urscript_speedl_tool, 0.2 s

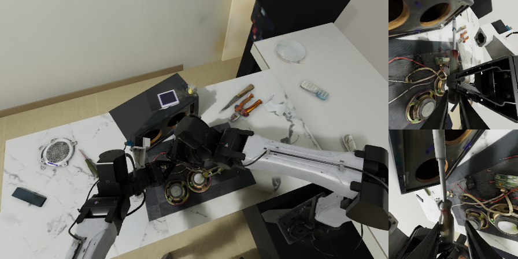R -61 586 164, -61 79 7, 78 62 -11, 45. L -74 580 137, 67 55 50, 65 -76 -3, 20. Camera 720, 0 91 41, 100 0 0

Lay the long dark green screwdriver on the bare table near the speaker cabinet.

speedl(in_tool([0.026, 0.069, -0.111, 0.00, -0.02, -0.46]), a=5) # right
rq_move(132) # right
speedl(in_tool([-0.045, -0.026, -0.054, 0.41, 0.13, -0.13]), a=5) # left
rq_move(255) # left
